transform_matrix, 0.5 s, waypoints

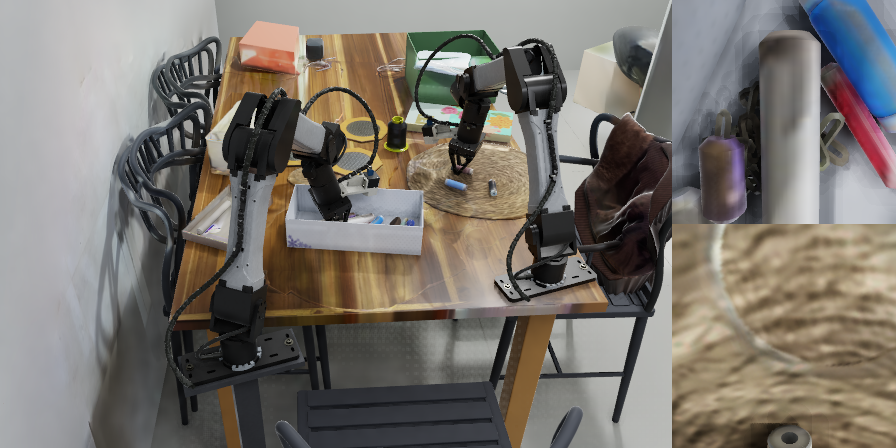R 420 -337 20, 9 10 -99, 70 -72 -1, 28. L 303 19 19, 7 -31 -95, -100 -5 -6, 18. Camera -790 398 873, 76 -26 -60, -33 -95 -1
right matrix: 0.713 0.695 0.088 0.420 0.688 -0.719 0.099 -0.337 0.132 -0.010 -0.991 0.020; gripper: 0.028
left matrix: 0.033 -0.997 0.070 0.303 -0.948 -0.053 -0.313 0.019 0.315 -0.056 -0.947 0.019; gripper: 0.018

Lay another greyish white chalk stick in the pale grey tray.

right matrix: 0.857 0.492 0.153 0.407 0.483 -0.871 0.095 -0.306 0.180 -0.008 -0.984 0.098; gripper: 0.029
left matrix: 0.062 -0.995 0.082 0.297 -0.948 -0.084 -0.307 0.036 0.312 -0.058 -0.948 0.122; gripper: 0.013
